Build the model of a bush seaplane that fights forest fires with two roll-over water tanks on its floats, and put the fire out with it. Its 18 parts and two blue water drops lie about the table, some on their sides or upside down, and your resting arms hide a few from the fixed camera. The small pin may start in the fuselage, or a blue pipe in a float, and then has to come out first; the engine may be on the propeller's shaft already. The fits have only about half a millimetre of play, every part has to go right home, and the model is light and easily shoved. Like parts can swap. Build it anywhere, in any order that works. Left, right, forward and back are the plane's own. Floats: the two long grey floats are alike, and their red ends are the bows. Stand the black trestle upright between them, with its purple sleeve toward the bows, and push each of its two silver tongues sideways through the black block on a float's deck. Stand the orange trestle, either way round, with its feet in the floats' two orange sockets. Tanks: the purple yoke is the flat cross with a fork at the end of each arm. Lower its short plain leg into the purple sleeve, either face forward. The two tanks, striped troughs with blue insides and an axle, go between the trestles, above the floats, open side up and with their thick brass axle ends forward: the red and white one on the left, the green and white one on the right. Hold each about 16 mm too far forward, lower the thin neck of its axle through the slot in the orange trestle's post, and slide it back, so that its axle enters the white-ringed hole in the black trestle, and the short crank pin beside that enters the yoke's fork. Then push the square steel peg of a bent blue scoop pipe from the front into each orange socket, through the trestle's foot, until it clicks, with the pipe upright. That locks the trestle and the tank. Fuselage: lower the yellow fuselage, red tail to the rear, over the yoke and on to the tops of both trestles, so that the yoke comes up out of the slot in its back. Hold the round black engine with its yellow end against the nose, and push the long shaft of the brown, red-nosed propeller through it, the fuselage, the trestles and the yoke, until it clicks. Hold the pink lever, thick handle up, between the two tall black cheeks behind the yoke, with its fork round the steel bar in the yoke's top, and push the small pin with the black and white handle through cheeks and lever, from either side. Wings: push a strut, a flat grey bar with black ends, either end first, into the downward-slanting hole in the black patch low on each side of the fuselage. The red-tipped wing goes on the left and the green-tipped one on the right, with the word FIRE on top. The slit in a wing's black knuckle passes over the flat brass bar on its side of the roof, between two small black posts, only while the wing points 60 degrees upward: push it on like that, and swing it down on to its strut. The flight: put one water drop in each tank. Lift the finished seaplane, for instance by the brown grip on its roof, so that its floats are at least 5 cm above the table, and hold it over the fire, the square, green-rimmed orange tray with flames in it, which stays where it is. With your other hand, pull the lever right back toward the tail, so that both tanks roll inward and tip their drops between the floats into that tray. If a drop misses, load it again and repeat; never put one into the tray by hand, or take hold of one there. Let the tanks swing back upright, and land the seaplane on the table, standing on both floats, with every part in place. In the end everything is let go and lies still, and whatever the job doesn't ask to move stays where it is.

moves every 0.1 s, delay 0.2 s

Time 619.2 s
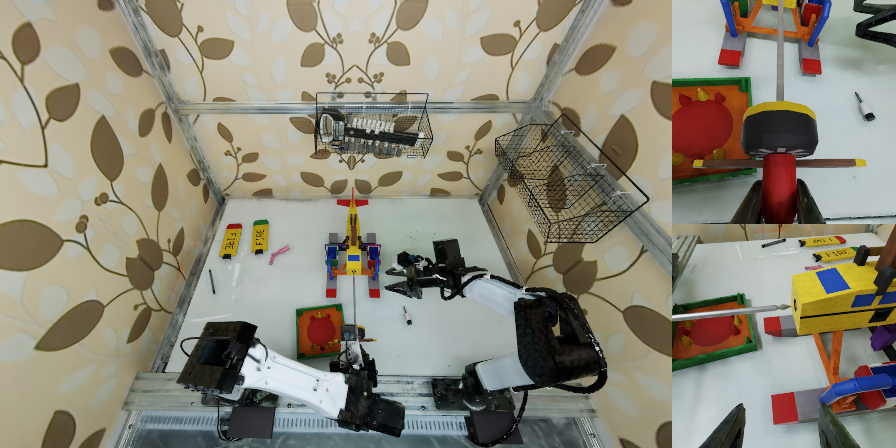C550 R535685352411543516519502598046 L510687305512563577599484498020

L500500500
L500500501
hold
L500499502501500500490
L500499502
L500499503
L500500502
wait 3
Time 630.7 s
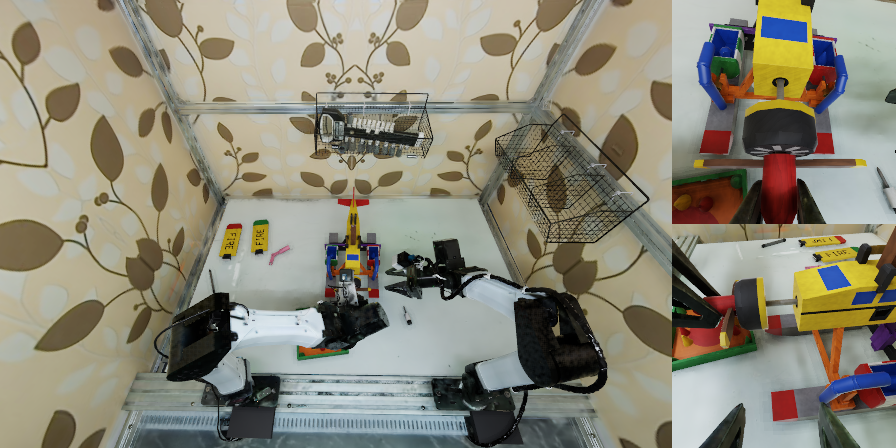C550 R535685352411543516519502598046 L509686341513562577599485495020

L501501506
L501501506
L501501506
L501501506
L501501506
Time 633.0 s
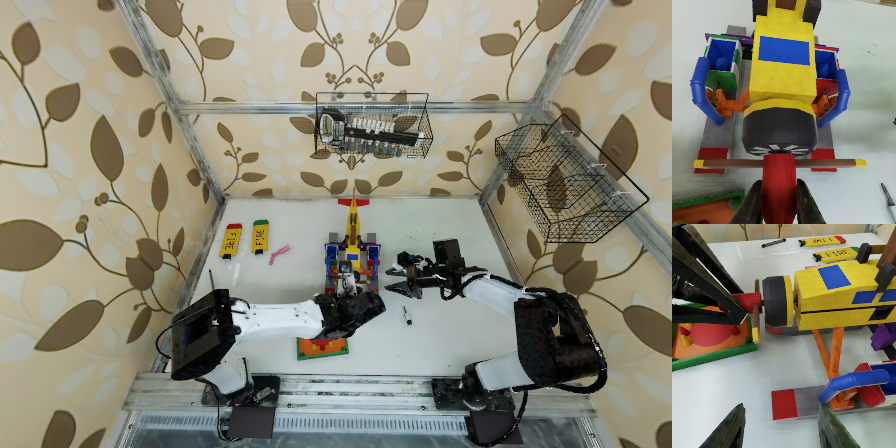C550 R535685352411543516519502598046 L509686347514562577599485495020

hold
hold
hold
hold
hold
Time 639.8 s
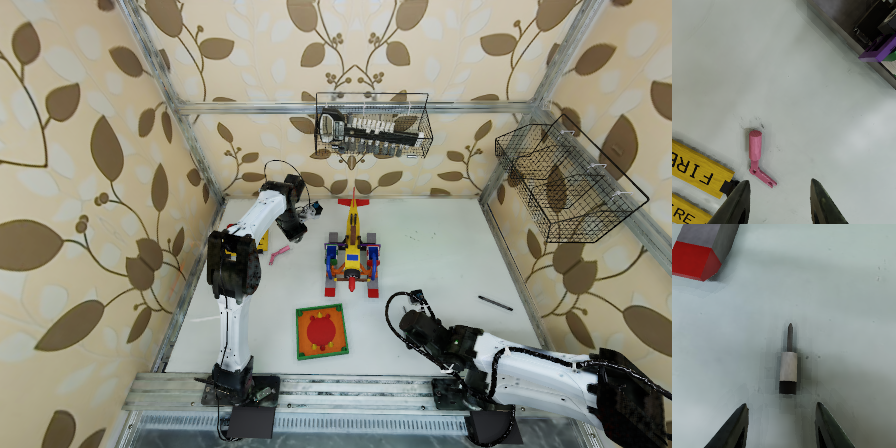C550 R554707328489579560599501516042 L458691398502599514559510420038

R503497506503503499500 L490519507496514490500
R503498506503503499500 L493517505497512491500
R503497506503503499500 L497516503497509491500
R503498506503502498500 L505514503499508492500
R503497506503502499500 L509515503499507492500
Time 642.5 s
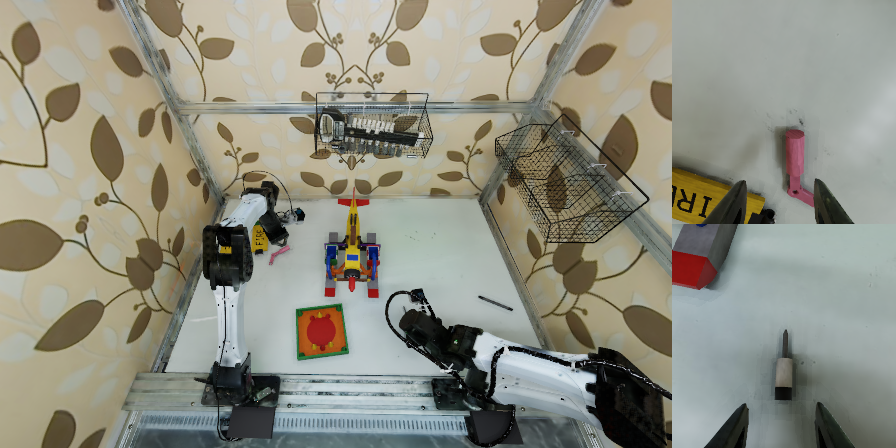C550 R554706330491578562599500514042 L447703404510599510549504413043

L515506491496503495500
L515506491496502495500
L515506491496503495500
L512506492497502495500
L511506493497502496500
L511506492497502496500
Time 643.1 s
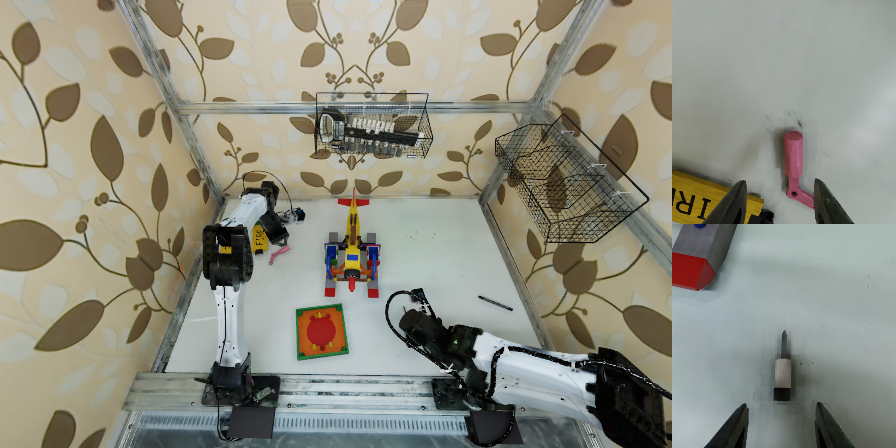C550 R555706330491578562599500514042 L447703404512599510548503413043

L511506492497502496500
L510505493497502497500
L511505493497502497500
L511504494497502497500
L510504494497502497500
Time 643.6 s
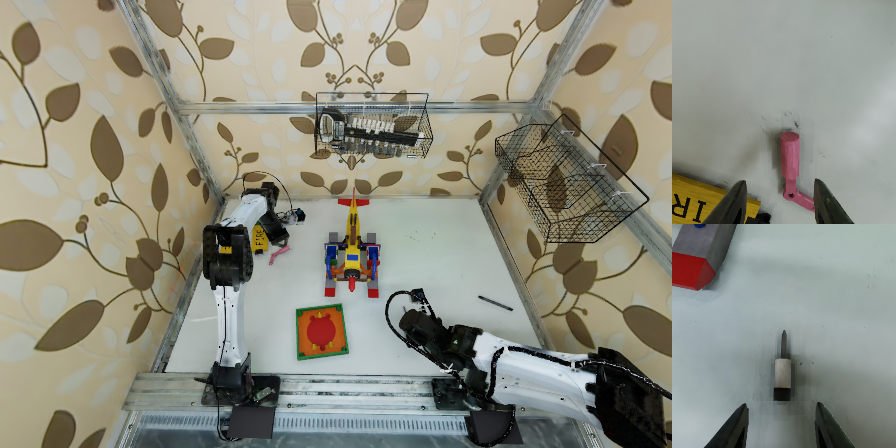C550 R555706330491578562599500514042 L447704403512599509548502413043

L509504494498502497500
L510504495498502497500
L510504495498502497500
L510504494498502497500
L509504494497502497500
L510504494497502497500
L510504494497502497500
L510504495498502497500
L510504495498502497500
L510504495498502497500
L510504495498502497500
L509504494498502497500
L510504494498502497500
L510504494497502497500
L510504494497502497500
L509504494497502497500
L510504495498502497500
L510503495498502497500
L510503495498502497500
L509503495498502497500
L510503495498502497500
L510503495498502497500
L510503495498502497500
L510503495498502497500
L510503495498502497500
L509503495498502497500
L507504495498501498500
L504504496
L502503497
L502502498
L502502498
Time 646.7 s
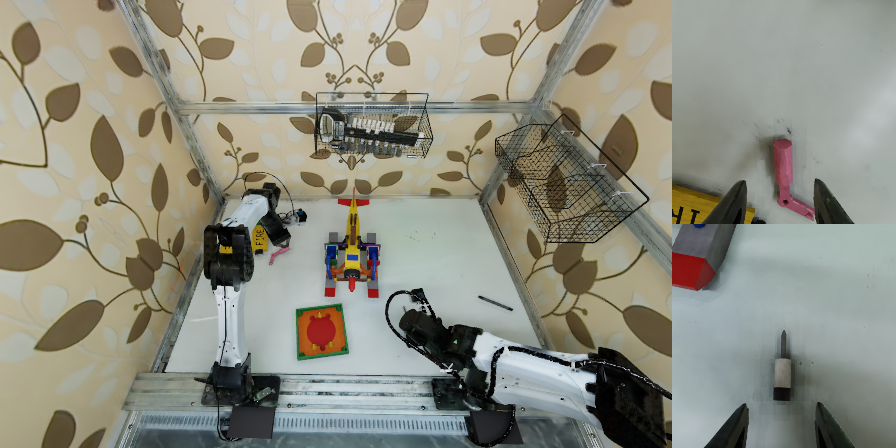C550 R555706330491578562599500514042 L449704403514599508548501412043

R498502504501501501500 L501506499
R496504507502501502500 L501510500499499500500
R495510510503502502500 L502517500498498500500
R494512511504502503500 L502522500498498500500
R496513509503501502500 L502521501
R499513507502501502500 L502518501
R499511506 L502513502
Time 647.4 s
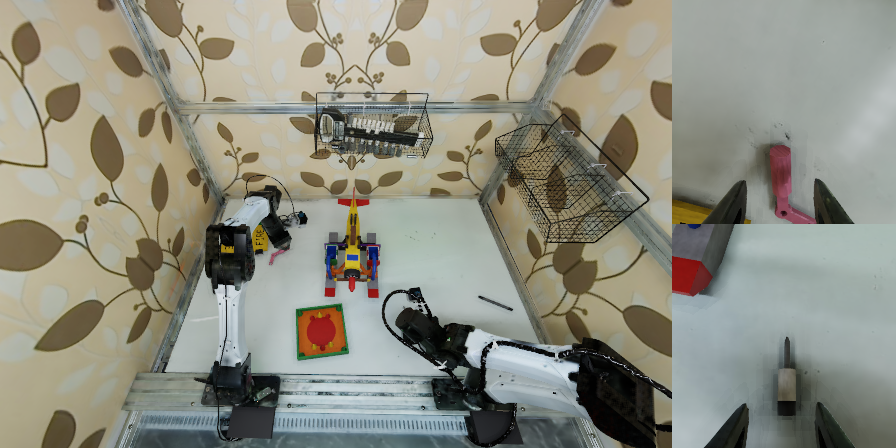C550 R553709332493578563599500512042 L449709402514599506548499412043

R500512504 L502511501
R501513502 L502512501
R502512500500498499500 L501512499499498500500
R503512499 L501511499
R503510498499498498500 L501509499
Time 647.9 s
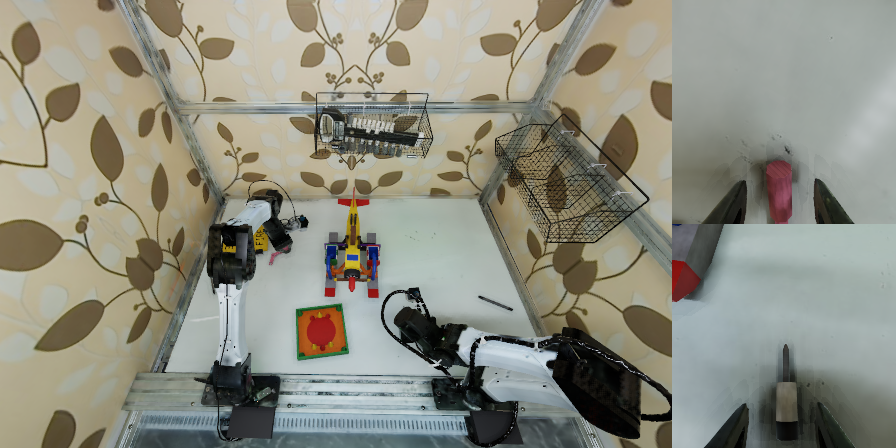C550 R553713334493577564600501509042 L450713402514599506548499412043

R503509498 L501506499
R503507497 L501505499
R502506497 L501504499
R502505497 L501504498
R503505497 L501504498
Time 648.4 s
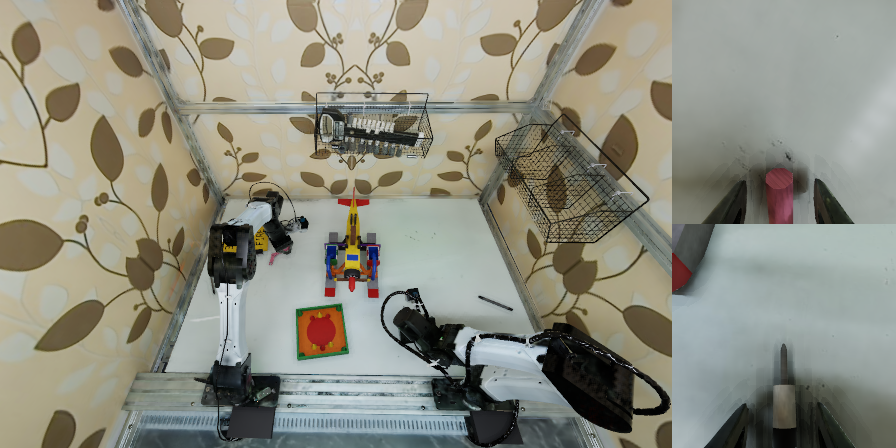C550 R553714334494577564600500509042 L450714402514599506548499412043

R503505497 L501504498
R503505497 L501504498
R503505497 L501503499
R503505497 L501502499
R503505497 L501502499
R502505497 L501502499
R500503498 L501502499
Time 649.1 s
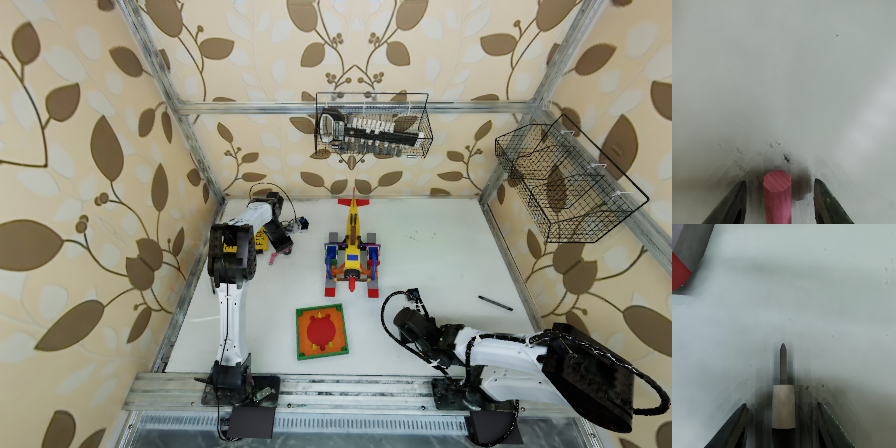C550 R554715334495577564600499510042 L450715402514599506549498413043

R499502499 L501502499
R499502499 L501502499
R499502498
R500502498
R500502498
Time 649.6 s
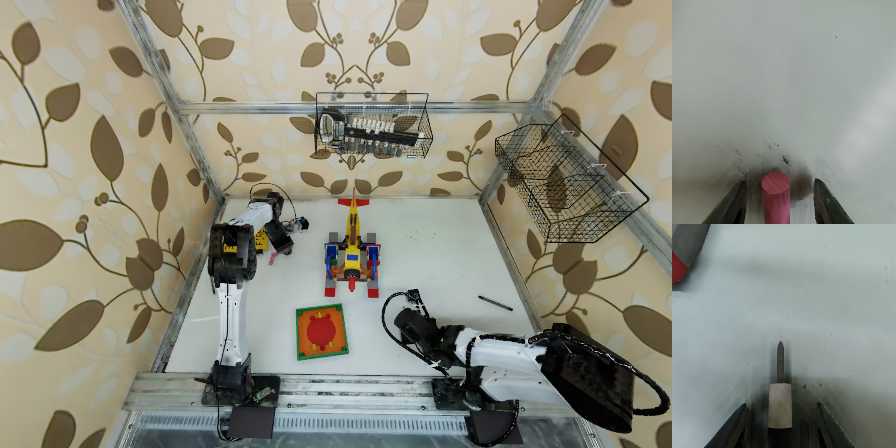C550 R554715334494577564599499510042 L450715402514599506549498413043

R500502498
R500502498
R500502498
R500502498
R500502498
R500502498
R500502498499500500460 L499500500499500500460
R500501498499500500460 L499500500499500500460
R501502498499500500480 L499500500499500500480
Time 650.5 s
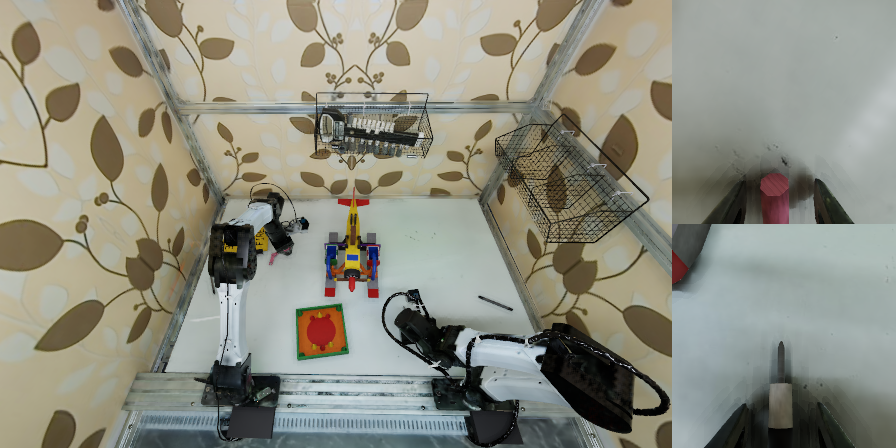C550 R554715334493577564599500511020 L450715402514599507549499413021

R501502498499500500488 L499500500499500500486
R501502498499500500488 L499500500499500500486
R501502498499500500488 L499500500499500500486
R501502498
R501502498
R501502498
R501502498
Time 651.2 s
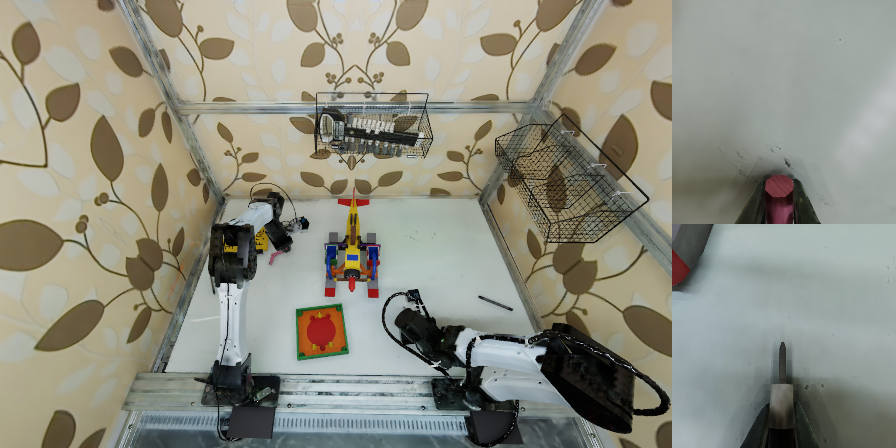C550 R554715334493576564599500511013 L450715402514599506549498413016

R501502498
R501502498
R501502498
R501502498
R501502498
R501501498
R501501498
R501501499
R501501499
hold
R502499498499500498490 L501497498
R503497497498499497490 L501494497499500500490
R502487499499498497490 L503483496498500498490
R500476502500496497490 L505471495498501496490
R495466514503490497490 L515457499501502490490
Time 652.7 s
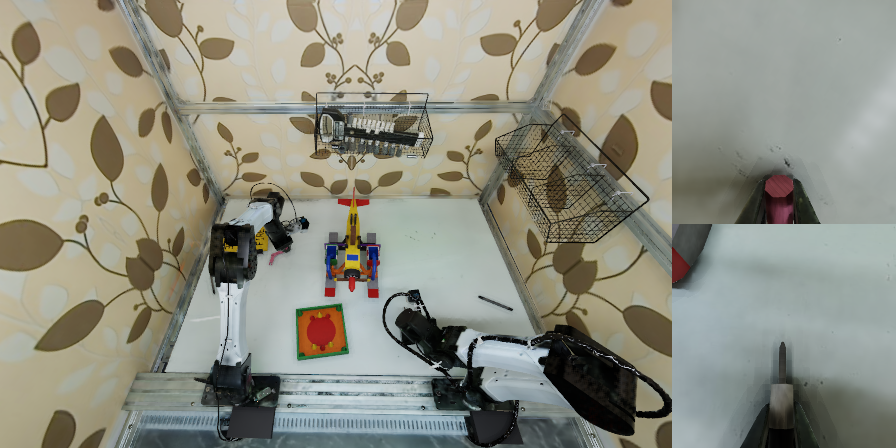C550 R555715333493578563599500511013 L450715401514599504549497413015

R489458527507485498490 L524448502503503485490
R487461534510481497490 L530444502504504480490
R485465536511477496490 L533441504506504478490
R483469532511478497490 L530448502506504480490
R480465537513477499490 L531447502506504479490
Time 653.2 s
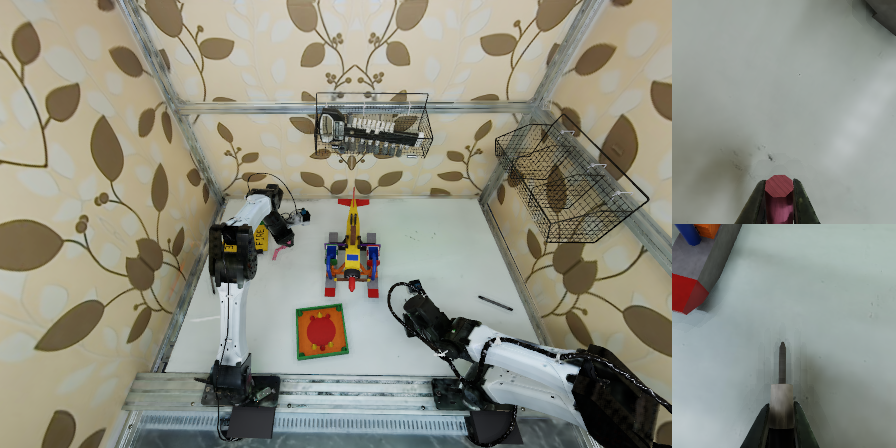C550 R555707338488577562598497522013 L456705402527596502547489412015

R478462540515477499490 L532443503507505478490
R480464538515480500490 L529444504508504480490
R479462539516478500490 L530444503508504479490
R480461541516477500490 L532445501507504479490
R482462540515480500490 L528447502507504480490
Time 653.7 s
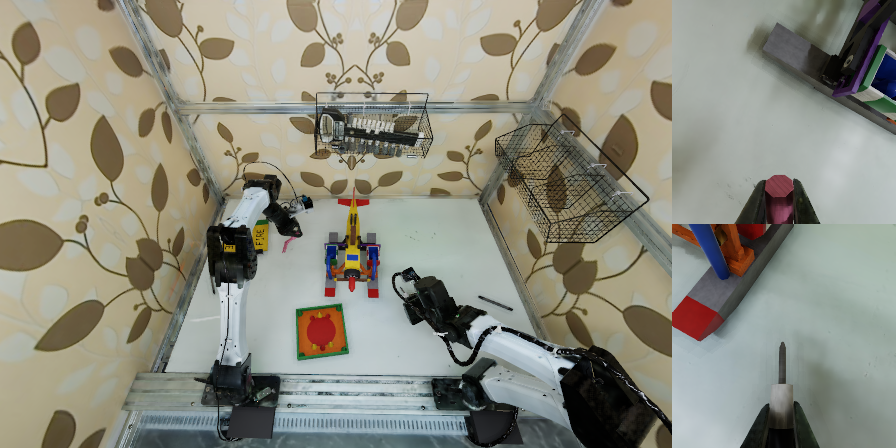C550 R553702347477575562590492543013 L466693404548587503541481411015

R481460541516479500490 L531444503508504479490
R481460540516478500490 L533445502507505478490
R484463537515480500490 L530451501506504480490
R484462538516479500490 L531451502506504479490
R483462539516478499490 L532454501504504478490
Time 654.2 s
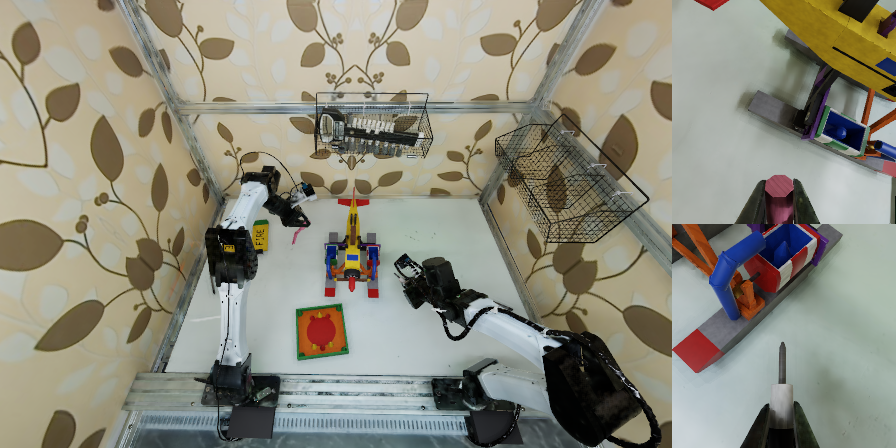C550 R551696358465571561579487560013 L475679405566575506533478408015

R485464537515480499490 L528458501504504480490
R485463537516480499490 L530455503505504478490
R486464536515479499490 L531453503505504477490
R488469532513481499490 L528456505505504479490
R488469532513480498490 L529453506507504478490
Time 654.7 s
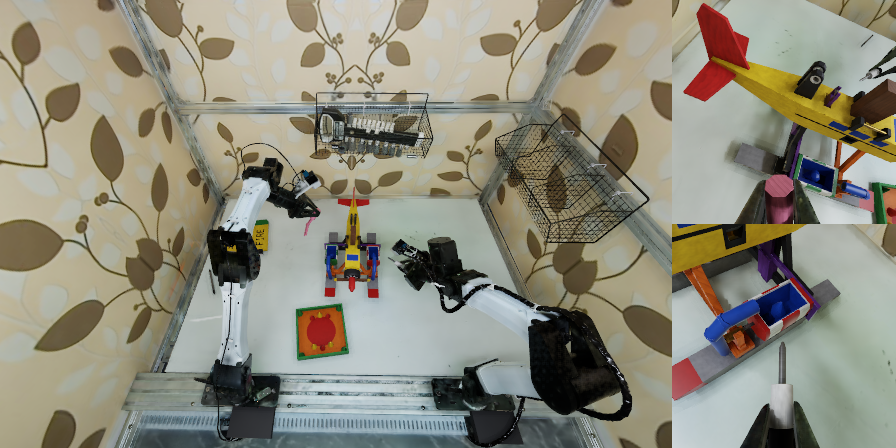C550 R548688370452565558562479575013 L485666406583556505524473407015

R488470531513478497490 L530450506507504477490
R489473528511480498490 L527454504507504480490
R489472531512479497490 L527449503508505479490
R488471532512476497490 L528441502510505478490
R488469537513474497490 L527441500510505478490
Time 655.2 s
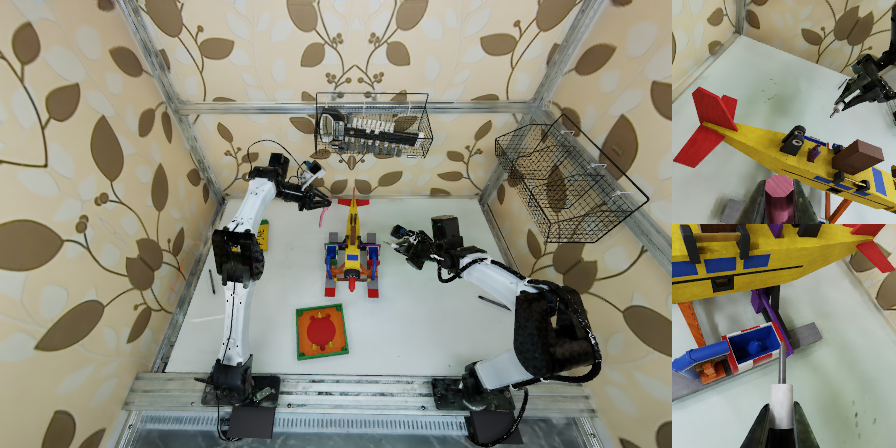C550 R546680381441561553544470584013 L496657409593537503515470406015

R489468538513473497490 L525436498512505479490
R488471534512473496490 L521436500514504481490
R487473531511474496490 L517440503515504482490
R483480522509479497490 L514450506515504484490
R479487515507483498490 L513459507514504486490
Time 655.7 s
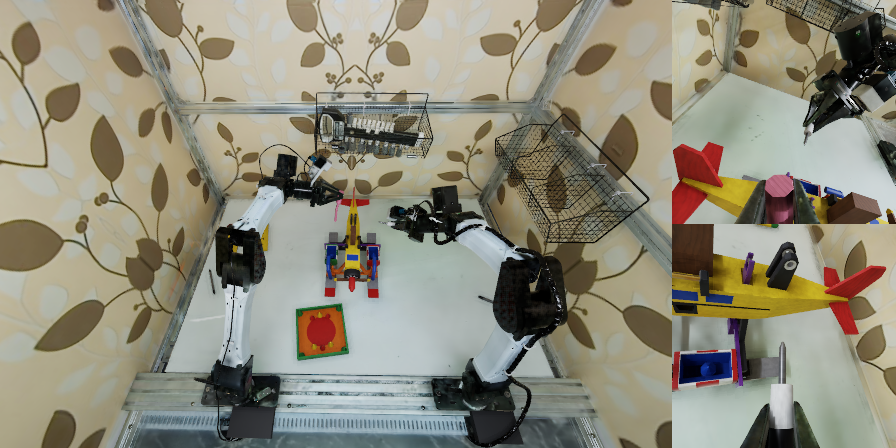C550 R543671397431558543521458588013 L504652411598519501508466406015

R479494506504488499490 L513466508513503487490
R479496504503492500490 L514479509511503488490
R483496501502495501490 L514492511507503488490
R488494502503496501490 L513495511506502489490
R493494504503497501490 L509488506507502491490
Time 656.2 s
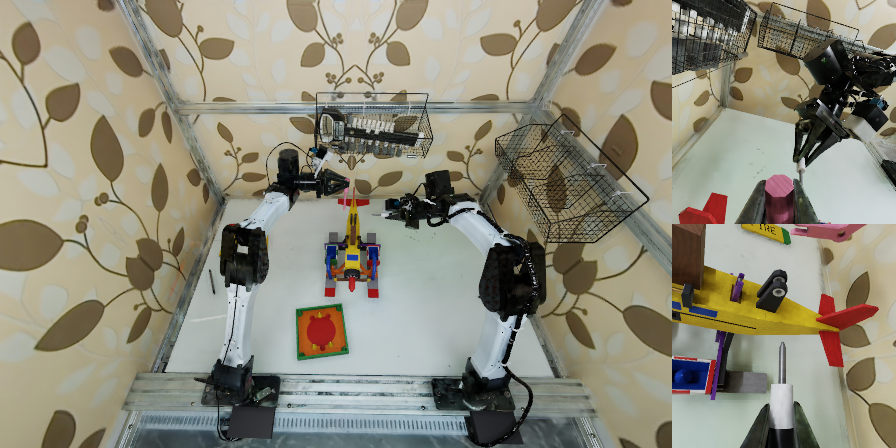C550 R538668401426558535506454588013 L509645416600504499500473404015

R494494505503498501490 L506478503510501492490
R494494505503498501490 L504471500512500492490
R494493505503498501490 L504474499512500493490
R494493505503498501490 L505482500509500494490
R494493505503498501490 L504486500507500495490
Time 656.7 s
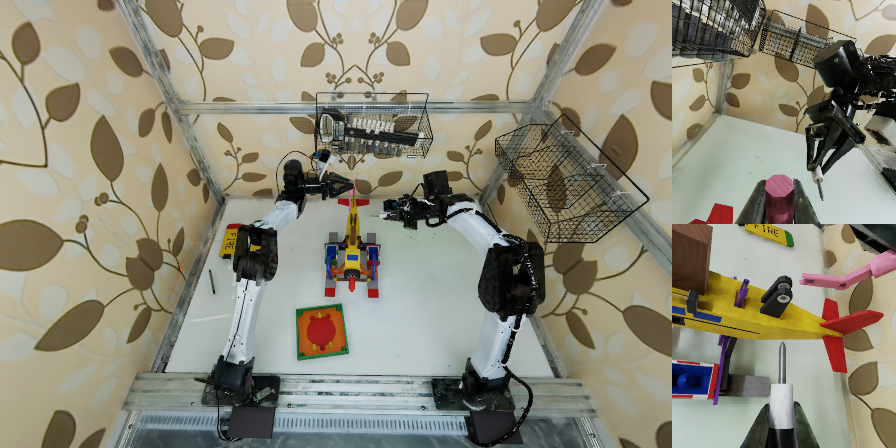C550 R537668401426558535505454588013 L513650420600496496495472404015

R494493505503498501490 L503487499507499496490
R494493505503498501490 L502487498507499497490
R494493505503498501490 L502487498507499497490
R494494504503498501490 L502487498507498497490
R496497502 L502487498507498497490
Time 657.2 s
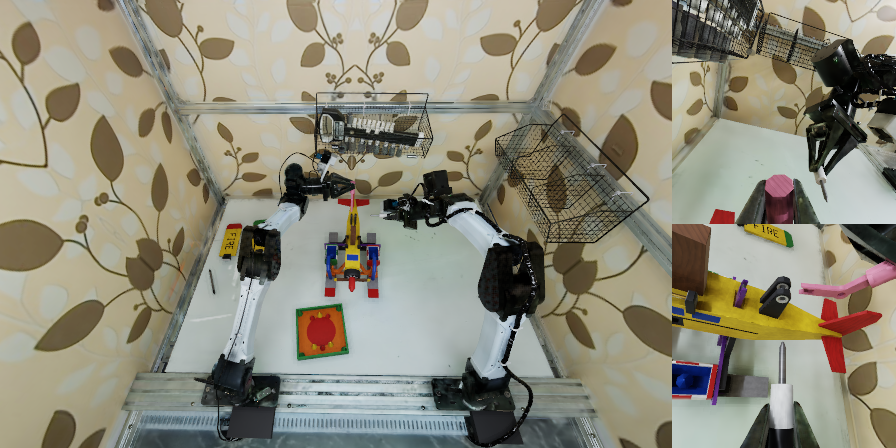C550 R537668401426558535505453588013 L513651421600494495494472404015

R498499502 L502486498507498497490
R499499502 L501486499506498497490
R499499502 L501486499506498497490
R499498502 L501486499506498497490
R499498502 L501486499506498497490
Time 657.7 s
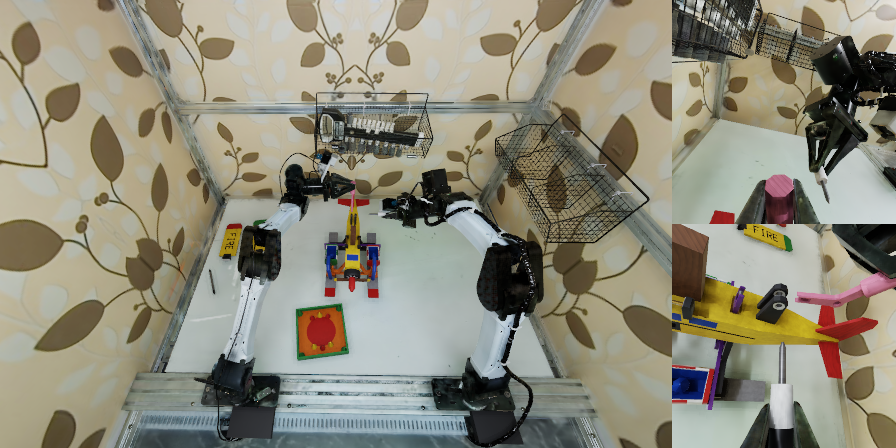C550 R536667402425557535504452588013 L514652420600494495493473404015

R499498502 L501487499506498498490
R499498502 L501487499506498498490
R499499502 L501487499505498498490
L501487499505498498490
L501487499505498497490
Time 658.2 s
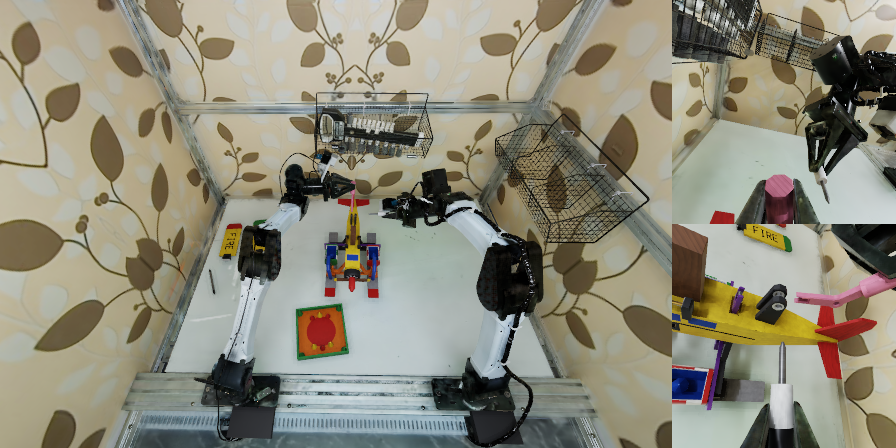C550 R536667402425557535504452588013 L514651420600494495493473404015

L501486499506498497490
L501486499506498497490
L501487499506498498490
L501487499506498498490
L501487499505498498490
L501487499505498498490
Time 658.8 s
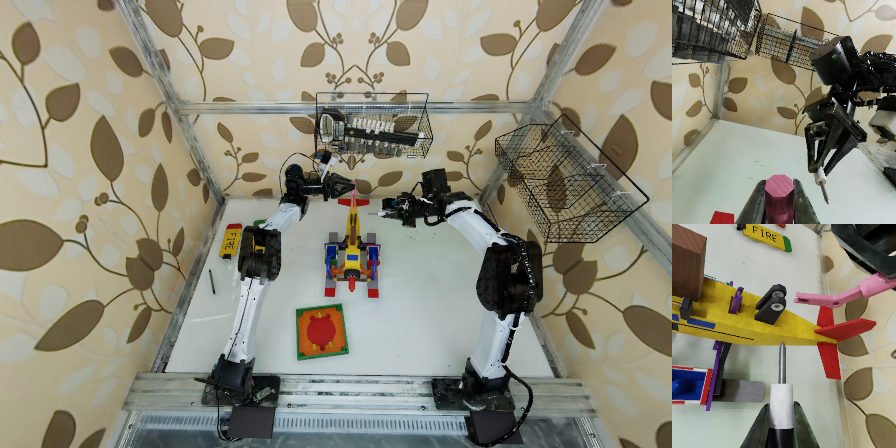C550 R536667402425556535504452587013 L514651420600494495493473404015

L501486499506498497490
L501486499506498497490
L501487497506499497490
L502488496506499498490
L502490494506500498490
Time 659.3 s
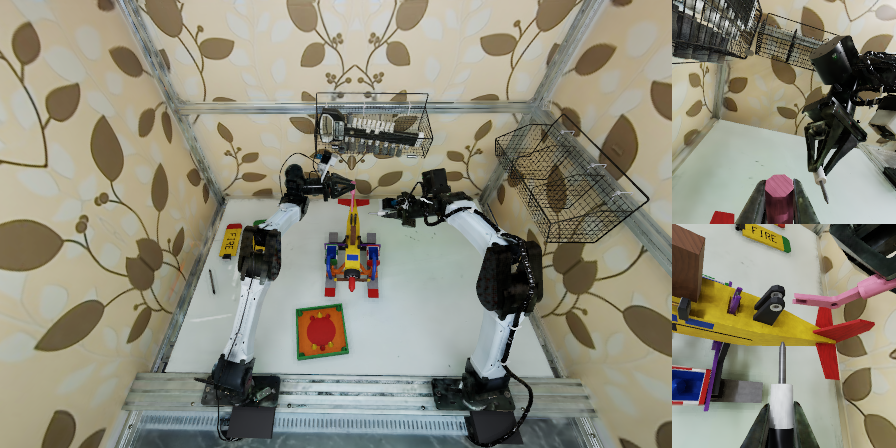C550 R536667402425556535504451587013 L514651420600494495493473404015

L503492492506501498490
L503493492506502498490
L503493493506501498490
L502493495505500498490
L502491496505499498490
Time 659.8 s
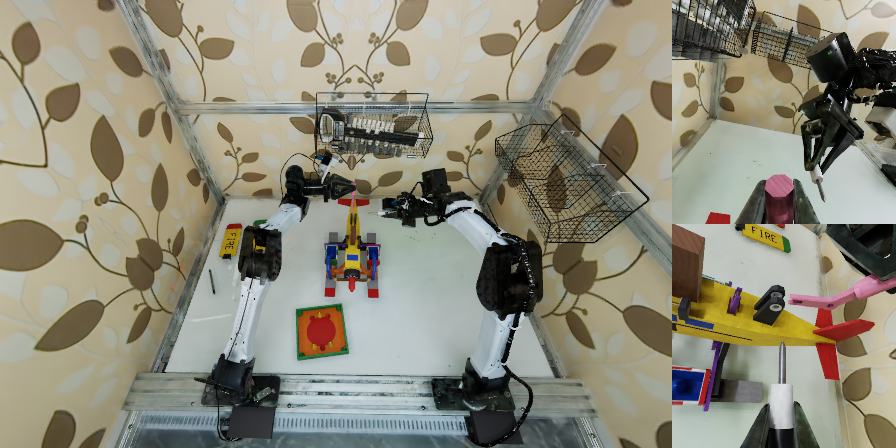C550 R536667402425556535504451587013 L514652419600494492491474404015

L501491497505499497490
L501490497505499497490
L501489497505499497490
L501489498505499498490
L501489498505499498490
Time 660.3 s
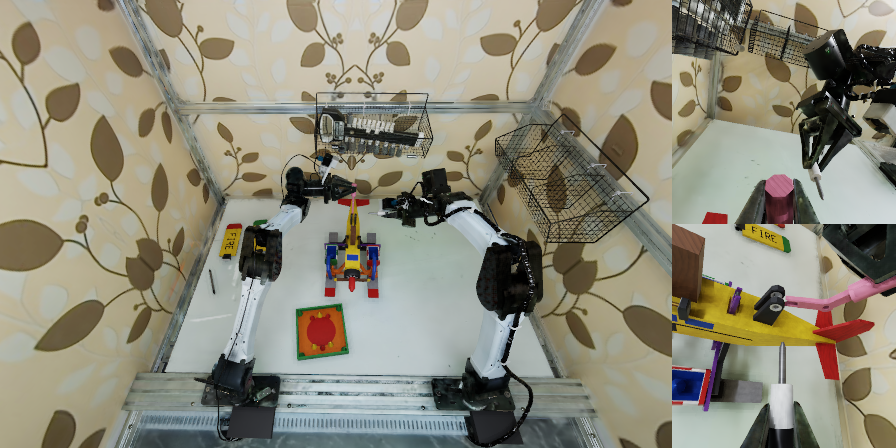C550 R536667402425556535504451587013 L514653418599494492490475404015

L501489498505499498490
L501489498505498498490
L501489499505498498490
L501489499505498498490
L501488499505498498490
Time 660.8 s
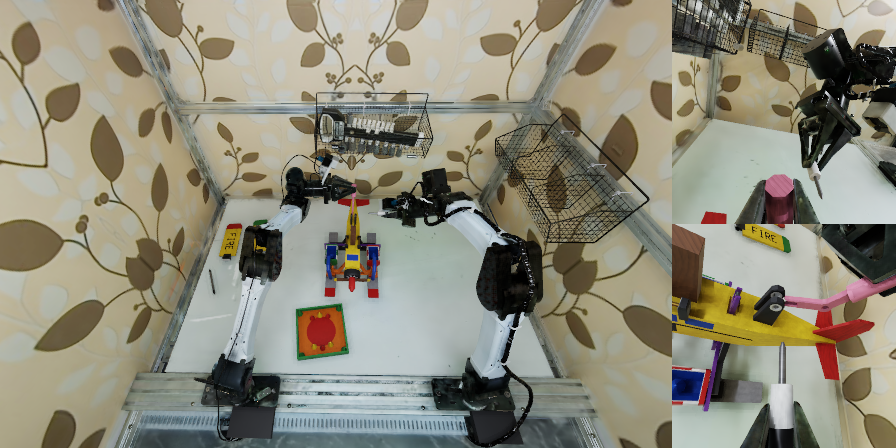C550 R536667402425556535504451587013 L514653418599494491490475404015

L501488498505498498490
L501487498505498497490
L501487498505498497490
L501487498505498497490
L501487498505498498490
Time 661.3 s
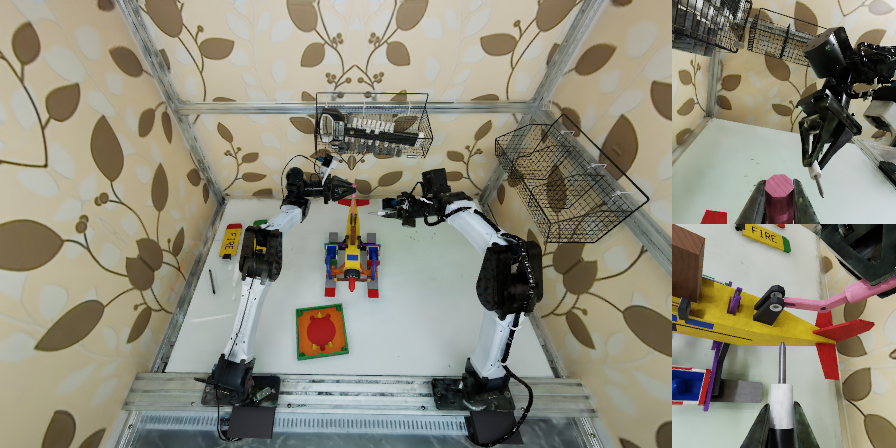C550 R536667402425556535504451587013 L514653418599494491490475404015

L501488499505498498490
L501488499505498498490
L501487498505498498490
L501487498505498497490
L501487498505498497490
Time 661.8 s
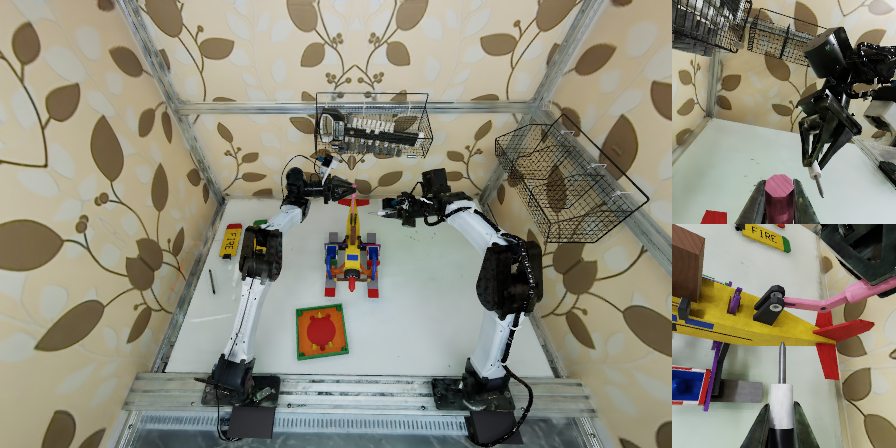C550 R536667402425556535504451587013 L514653418599494491490474404015

L501486498505498497490
L501487498505498498490
L501487499505498498490
L502486498505498497490
L502484498506498497490
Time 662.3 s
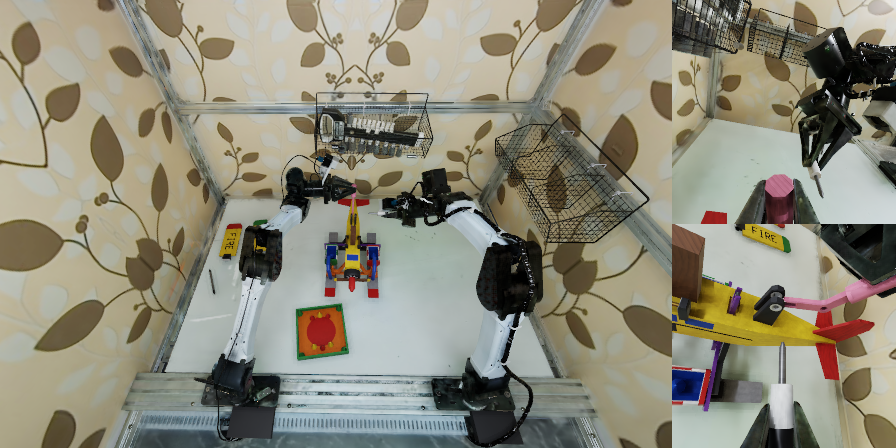C550 R536667402425556535504451587013 L514653418599494491490475404015

L502481497507497496490
L502478497507497496490
L501478497507496496490
L501477497507496496490
L501476497507496496490
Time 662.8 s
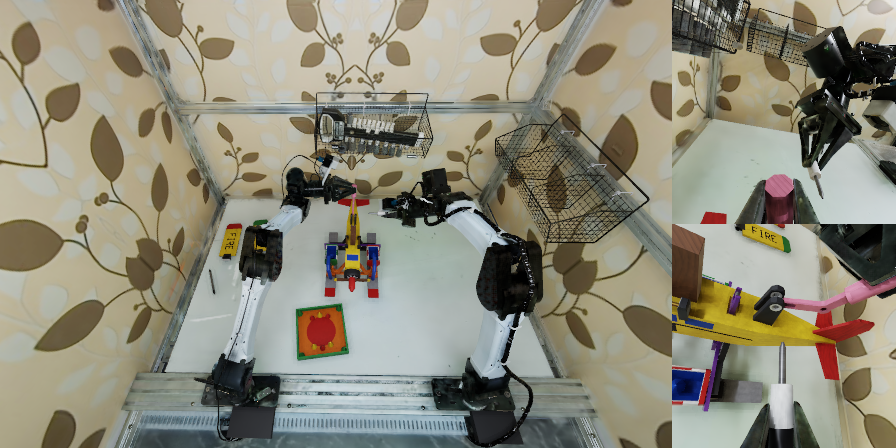C550 R536667402425556535504451587013 L515653418599494491490475404015

L501473495508497496490
L501472495508497496490
L501472495508497496490
L501471495508498496490
L501470495509498496490
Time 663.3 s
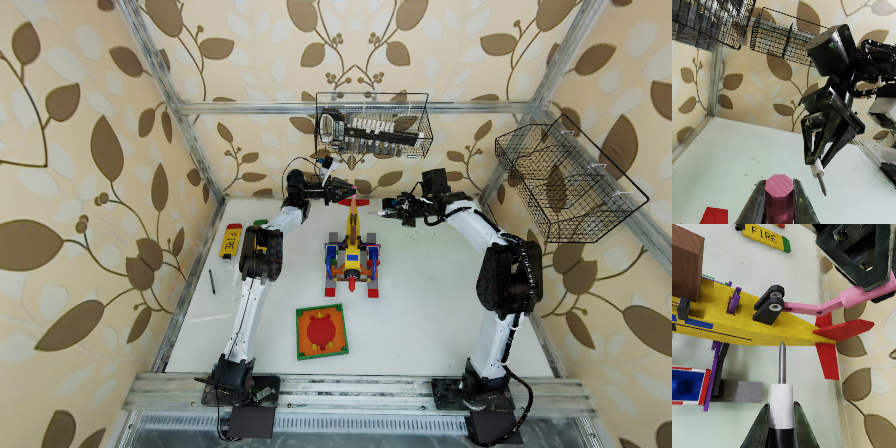C550 R536667402425556535504451587013 L515655419600494493491473404015

L501470495509497496490
L500470495509497496490
L500471496508497496490
L500470496509497496490
L500470496509497496490
L500470496509497496490
L500470496509497496490
L500500500500500500490
L500500500
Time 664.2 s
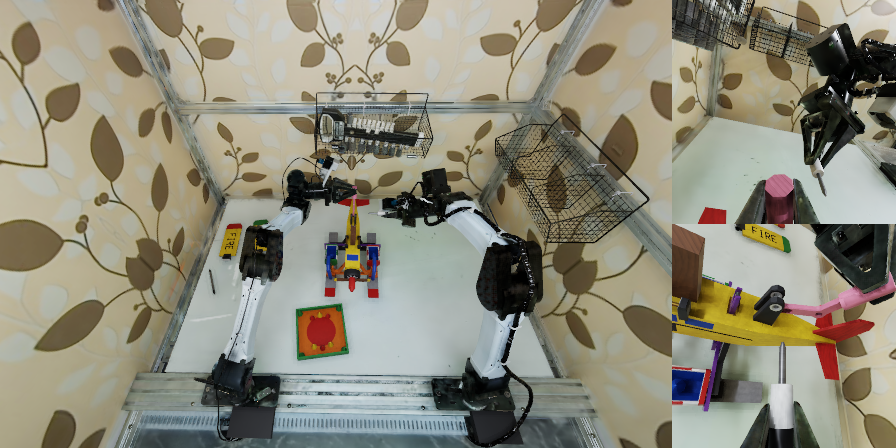C550 R536667402425556535504451587013 L515655418600494492491474404015

hold
hold
L500498500
L499497499501500500490
L499493498
